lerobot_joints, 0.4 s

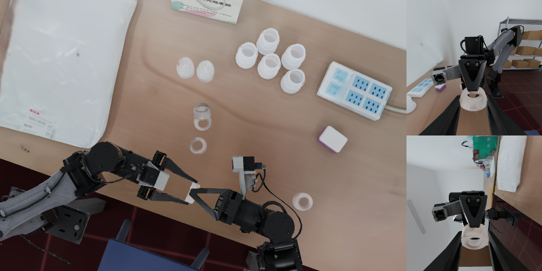R joints 31 61 29 31 -55 89, 184 -32 261, 6 100 -1, -2 -1 -100, 44. L joints -39 72 36 38 55 -1, 183 -12 264, -7 -100 -1, -100 7 2, 44. Camera 208 -39 1412, 8 3 -100, 33 -94 0
{"right_j1.pos": 30.6, "right_j2.pos": 61.2, "right_j3.pos": 29.0, "right_j4.pos": 30.7, "right_j5.pos": -55.5, "right_j6.pos": 89.1, "right_grip.pos": 48, "left_j1.pos": -39.3, "left_j2.pos": 72.3, "left_j3.pos": 35.8, "left_j4.pos": 37.5, "left_j5.pos": 54.9, "left_j6.pos": -1.4, "left_grip.pos": 48}

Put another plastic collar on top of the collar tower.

{"right_j1.pos": 30.6, "right_j2.pos": 61.2, "right_j3.pos": 29.0, "right_j4.pos": 30.7, "right_j5.pos": -55.5, "right_j6.pos": 89.1, "right_grip.pos": 36, "left_j1.pos": -39.3, "left_j2.pos": 72.3, "left_j3.pos": 35.8, "left_j4.pos": 37.5, "left_j5.pos": 54.9, "left_j6.pos": -1.4, "left_grip.pos": 76}
